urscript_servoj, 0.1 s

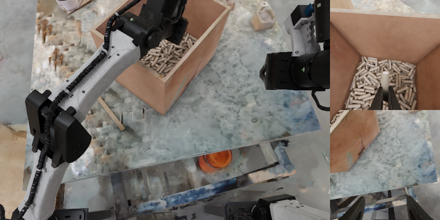R joints 7 79 99 -82 3 7, 293 -271 315, 47 2 -88, -1 -100 -2, 60. L joints -37 138 136 -37 -7 -2, 533 -72 208, 69 -37 -62, -50 -86 -4, 8. Camera 45 -10 741, 37 -4 -93, -4 -100 2
servoj([0.1271, 1.3866, 1.7348, -1.4319, 0.0444, 0.1280]) # right
rq_move(93) # right
servoj([-0.6456, 2.4059, 2.3691, -0.6461, -0.1181, -0.0382]) # left
rq_move(233) # left

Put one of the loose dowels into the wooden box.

servoj([0.1298, 1.3893, 1.7351, -1.4434, 0.0416, 0.1213]) # right
rq_move(92) # right
servoj([-0.6578, 2.4921, 2.4082, -0.6507, -0.0868, -0.0293]) # left
rq_move(255) # left
